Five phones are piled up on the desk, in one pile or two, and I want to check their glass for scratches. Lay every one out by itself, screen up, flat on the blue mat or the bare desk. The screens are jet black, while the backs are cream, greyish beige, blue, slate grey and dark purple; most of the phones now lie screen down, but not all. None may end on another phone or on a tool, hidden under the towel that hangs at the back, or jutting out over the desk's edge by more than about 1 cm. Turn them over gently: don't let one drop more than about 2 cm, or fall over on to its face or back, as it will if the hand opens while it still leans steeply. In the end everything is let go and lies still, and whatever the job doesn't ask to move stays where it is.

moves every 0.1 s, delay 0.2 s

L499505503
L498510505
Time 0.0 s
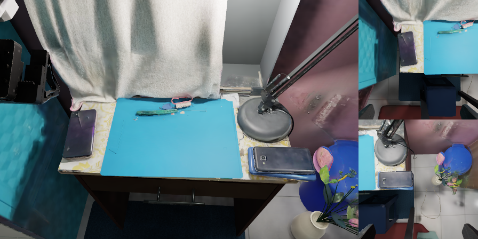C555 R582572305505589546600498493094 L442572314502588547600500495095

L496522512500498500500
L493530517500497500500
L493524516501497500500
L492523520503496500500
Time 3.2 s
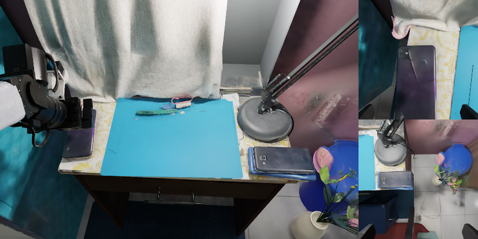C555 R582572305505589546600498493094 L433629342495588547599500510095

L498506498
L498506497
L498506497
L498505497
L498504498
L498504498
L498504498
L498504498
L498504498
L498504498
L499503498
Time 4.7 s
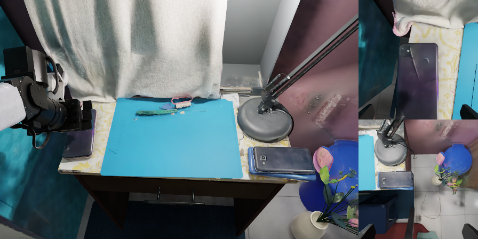C555 R582572305505589546600498493094 L432631341495589546599500511095

L500503500
L500506500
L499514501
L498520502
L498523502
L498520503
L499513505
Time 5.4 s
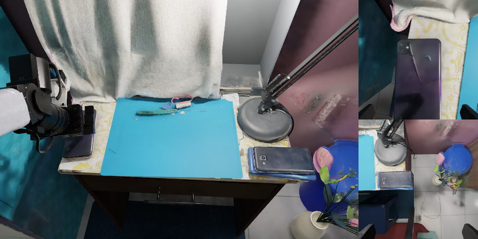C555 R582572305505589546600498493094 L432637340495590544599499512095

L499508507503500500500
L499507506503500500500
L499507505
L499507503
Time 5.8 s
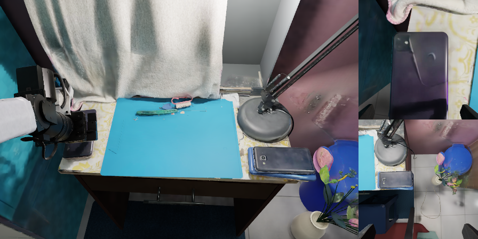C555 R582572305505589546600498493094 L432641341495589545599499512095

L500506503
L500506502
L500507502
L500506502
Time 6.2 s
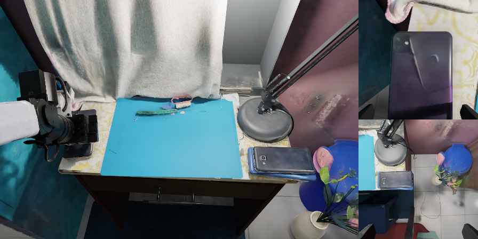C555 R582572305505589546600498493094 L431644341495589545599500512095

L500503502
L500500502
L501499502
hold
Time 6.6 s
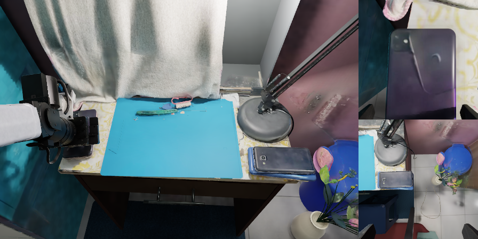C555 R582572305505589546600498493094 L431646341495589545599500512095

hold
L501499501500501500468
L501499500500501500468
L501499500500501500484
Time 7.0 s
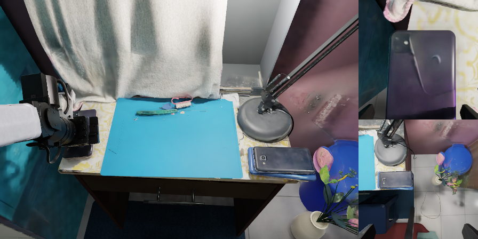C555 R582572305505589546600498493094 L431646341495589546599500512079

L500499500500501500491
L500499500500501500491
L500499500500501500491
R497501502501501501500 L500497501501501501490
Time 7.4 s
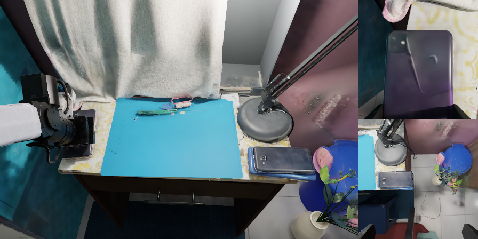C555 R582572305505589546600498493094 L432646342495589546599499512073

R494503503503502503500 L500494502
R485507508506504508500 L499487503504500501490
R476511512509505512500 L499479505506500501490
R466511518513506517500 L499469507509500502490
R462510523517508520500 L499460510512500502490
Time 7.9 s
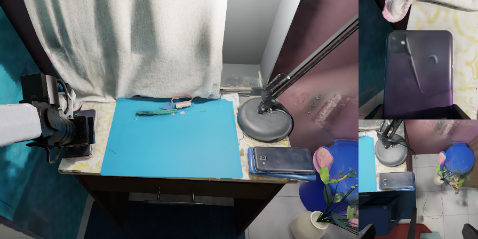C555 R580575306503588547599503489094 L432646341495589546599499512073

R460509527518508523500 L503455512515499499490
R459508529518509525500 L507455511516498496490
R459506531517508527500 L515461507517495489490
R458505532517507528500 L523465505518494483490
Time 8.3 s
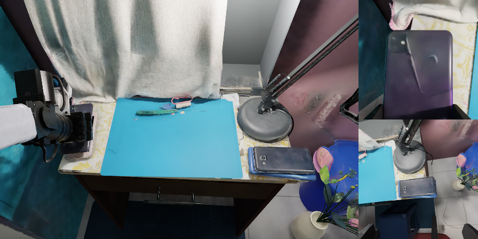C555 R569582310490582556596523484094 L432638342494585552599499514073

R457504532516506529500 L530465505518494478490
R457502531515504529500 L532463507519494476490
R469495524512503522500 L525466511517496482490
R469493524511502522500 L528465511517497481490
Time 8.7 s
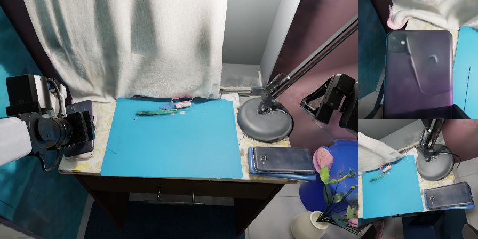C555 R556590317475572564586548481094 L437635338503581559596481522073

R465495525511501524500 L531464510517498478490
R470498519509499520500 L526466510515499483490
R469501519507498521500 L529463509515500481490
R466500522507498524500 L531461509516500478490
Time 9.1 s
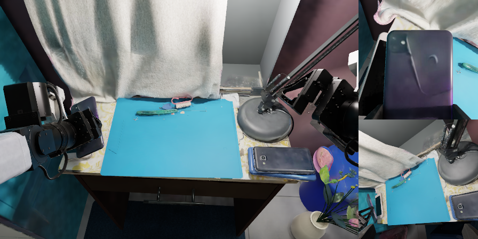C555 R549592321465563569576563481094 L442632337511575565590465526073

R459505523505496527500 L537461505516500474490
R456508523504494528500 L539459504515501472490
R457503524504494528500 L540457505514502471490
R457499523504493528500 L540454505514503470490
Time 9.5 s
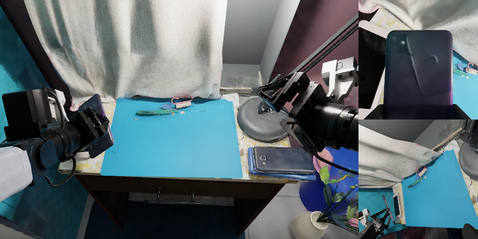C555 R538599327450553569558579482094 L451628335524567570577443527073

R457497522504492528500 L541454503513504469490
R457497521503491528500 L542454501512505469490
R456499520501489527500 L543454500510507469490
R455499519500488527500 L542453499509508470490
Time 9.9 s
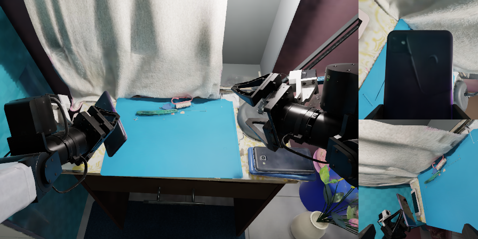C555 R526604334435540564537591481094 L460623334540555573558423527073

R454498516499486526500 L542452498508509470490
R454495515499485525500 L542452496507510470490
R454491513500485523500 L543452495506512471490
R457489510502485521500 L541452494505512472490
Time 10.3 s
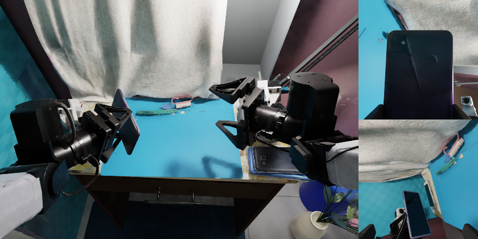C555 R514613339421529554517595473094 L471618332555543571534410527073

R467487505503488515500 L532457496506511479490
R473488502503489512500 L530465495505511480490
R477488501503490510500 L529471494504511482490
R480491501503492508500 L526476494504511485490
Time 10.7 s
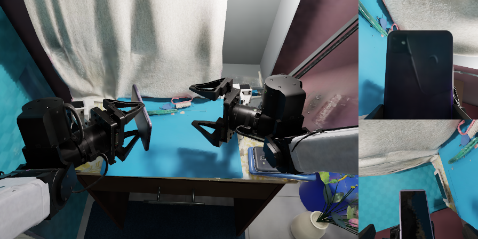C555 R504615342412518544505595470094 L479611331568530567515405528073

R486494499503494505500 L523480494505510487490
R491493498503496503500 L519481496507509489490
R494491499504497502500 L518484496507509491490
R494492499504497502500 L517483496508509492490
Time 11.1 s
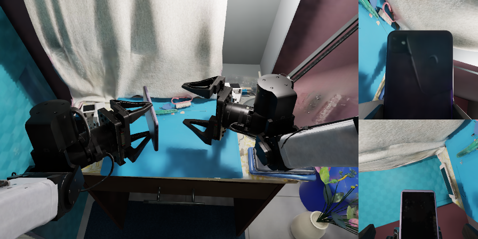C555 R501614342410514541501595470094 L484612330574525563505405532073

R494493499504497502500 L514480497509507494490
R494493499504497502500 L513481497510507495490
R494494499504497501500 L513483497509507495490
R495495499503497501500 L514486497508507495490
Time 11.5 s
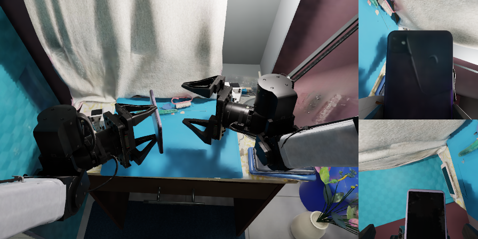C555 R500614342409513540501595470094 L487613329577521560499406534073

R495495499503498501500 L513487496508507495490
R495495499503498501500 L511484496509506496490
R495495500503498501500 L509481497510506497490
R495495500503498501500 L508480498510505498490
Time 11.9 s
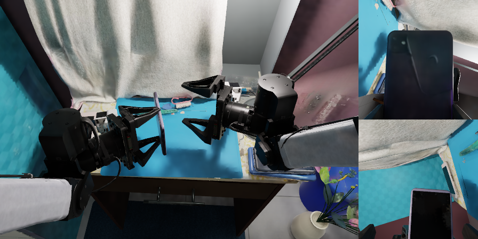C555 R500614342409513540501596471094 L488615329579519558496406535073

R495495500503498501500 L508481498509505499490
R495495500503498501500 L508483498509505499490
R495495500503498501500 L508483498508505499490
R495496499503498501500 L508483498508505499490
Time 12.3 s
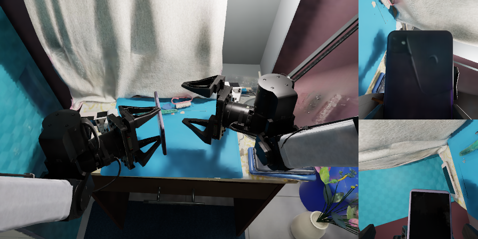C555 R500614342409513540501596471094 L488614329580517558496406534073

R496498499 L508483498508505499490
R498500499 L508483498508505499490
L508483498508505499490
L506484499508504499490
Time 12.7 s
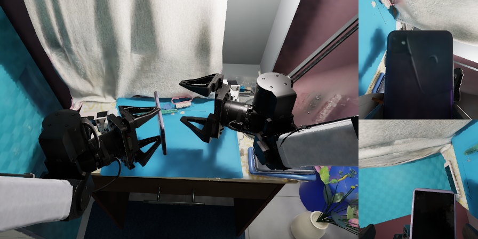C555 R499612342409511539500596473094 L489614329580517558496406533073

L504486500507503500490
L502488501505501500490
L501491502504501500490
L501491502504500500490
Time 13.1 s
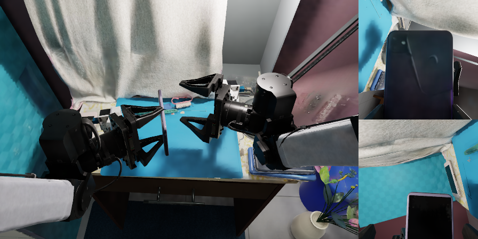C555 R499612342408511539500596473094 L490612328582514556496405531073

L500491502504500500490
L500491503504500500490
L500491503504500500490
L500491503504500500490
L500491503504500500490
L500492503504500500490
L500492503504500500490
L500493502503500500490
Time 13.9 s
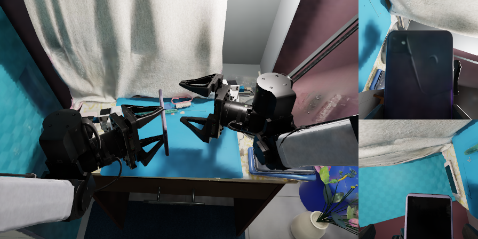C555 R499612342408511539500596473094 L490612328582514555496405530073

L500493502
L500494502
L500494502
L500494502
L500494502
L500494502
L500494502
L500496501
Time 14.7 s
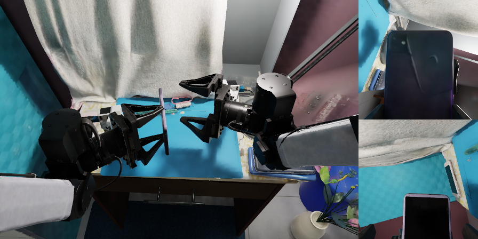C555 R499612342408511539500596473094 L490611328582513555496404529073

L499498501
hold
hold
R495500497500498500500
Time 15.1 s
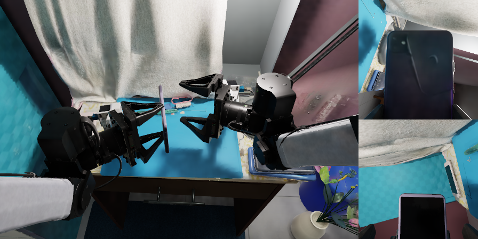C555 R499612342408511538500596473094 L491610328582512555496404527073

R490500493
R484500490500496500500
R484500489500495500500
R487500490500496500500
R492500494
R493500495500498500500
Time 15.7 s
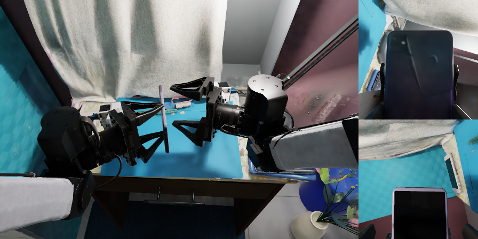C555 R493612338406511534502596473094 L491610328582512555496404527073

R494500495
R493500495500498500500
R494500495
R494501495500498500500
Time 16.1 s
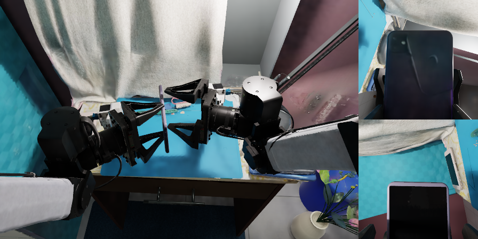C555 R491612337406511532502596473094 L491610328582512555496404527073

R495500496
R497500497
hold
hold
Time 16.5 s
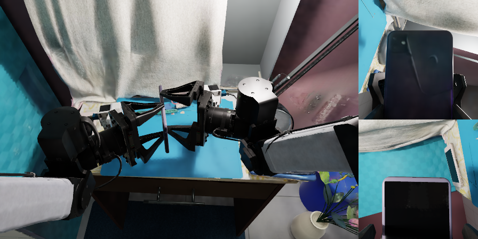C555 R489612335405511530503596473094 L491610328582512555496404527073

hold
R501500500500500500468
R501500500500500500468
R500500500500500500482
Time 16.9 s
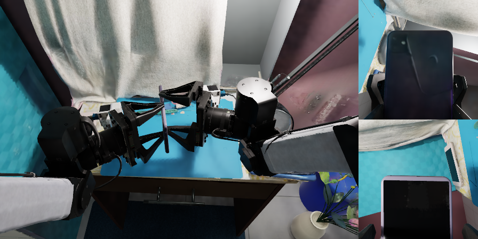C555 R489612335405511529503596473087 L491610328582512555496404527073

R501501500500500500491
R501501500500500500491
R500501500500500500491
L500499500500500500523
L500499500500500500523
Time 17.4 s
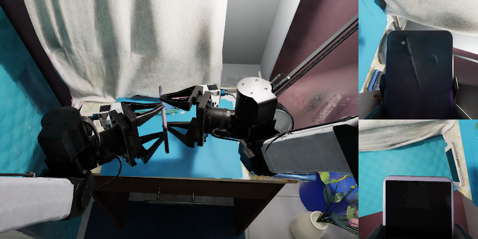C555 R489612335405511529503596474072 L491610328583513555496404527073

L500500500500500500515
R501497500 L500506498
R501497500 L500507498
R501497500 L500507498
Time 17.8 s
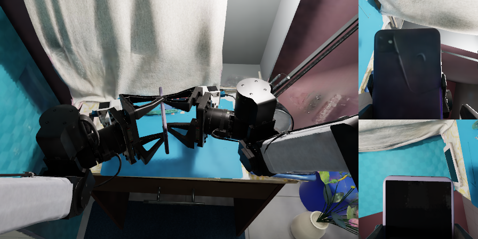C555 R489613335405511529503596473072 L491608329583511555496403525094

R502497500 L497506497
R504497500 L493506496
R508499501501501498490 L485507493498499502500
R513501502501503497490 L476507492499497503500
R515506502501506491490 L470510494500494507500
R517510503501509487490 L467514496501492511500
R516509504503512482490 L471526497498491516500
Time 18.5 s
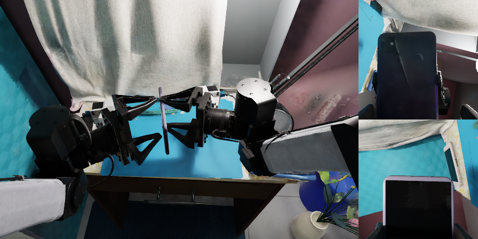C555 R490615335405514529505596472072 L484606328580510558498402520095

R515507506505513478490 L473535500496490519500
R514510506505512475490 L472537503495489522500
R512513504504511472490 L470537507495488524500
R510513504504509471490 L468535508495488526500
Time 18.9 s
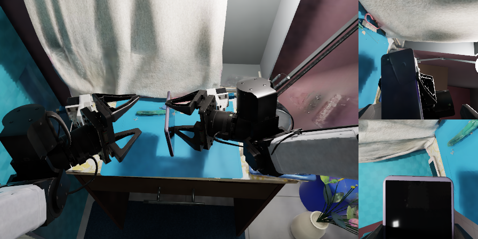C555 R494619336413530540520594472072 L476607329573518566513402513095

R511509506506507471490 L468535507495489527500
R513506508507505470490 L468536505493490528500
R514505507506504470490 L468536504492491528500
R513504506506502470490 L468536502491493528500
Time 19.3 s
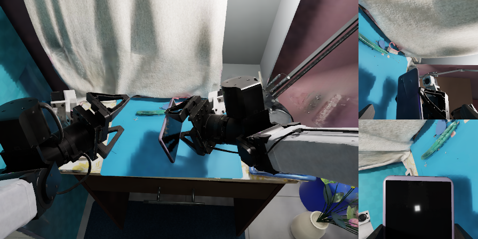C555 R495625336425550544541587471072 L468610333561530573532406512095

R513503504505501470490 L467535501490494529500
R514504504505499470490 L467536501489496529500
R514506503504498469490 L468536500487497529500
R515510503502497469490 L468539499485498529500
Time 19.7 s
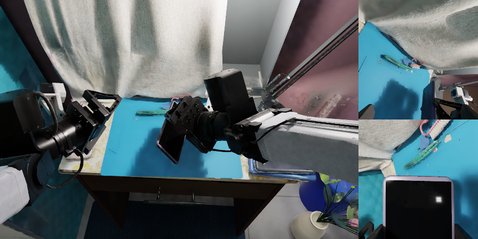C555 R496628338444568547565571475072 L459613337544545577558420514095

R515516502501497468490 L468541496483499528500
R517519500499496467490 L468541495482500528500
R518518499499495467490 L468540494482501528500
R518515499499494468490 L469539493481502528500
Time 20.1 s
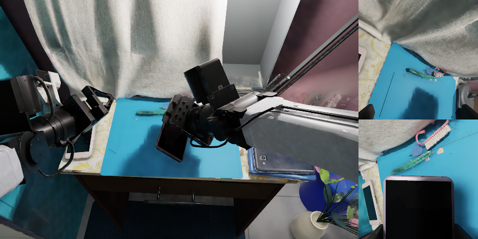C555 R497630339459578547581555480072 L452616340531557576576437517095

R519513500500494468490 L469538492480503527500
R519516499499493468490 L470538492479505526500
R519517499499493469490 L471537491478505525500
R518513498499495476490 L478535487481504519500
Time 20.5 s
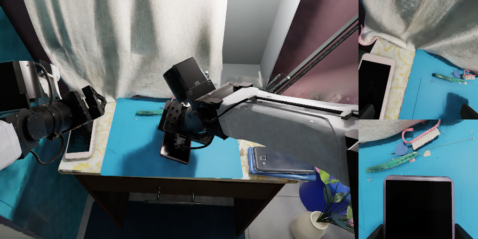C555 R498634340478587545594531486072 L444620343516570570590461518095

R518510498499496480490 L480534485481503516500
R517506499499497484490 L482533483482503513500
R513504501500498486490 L482532486482503512500
R511503501500498488490 L484530486484502511500
